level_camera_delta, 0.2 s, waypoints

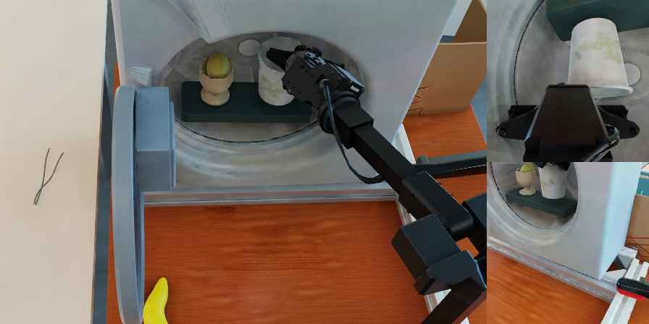R 138 591 610, 18 57 80, -97 0 22, 8. Camera 842, 7 81 58, 100 -9 0

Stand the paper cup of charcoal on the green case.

R500512502499500499496
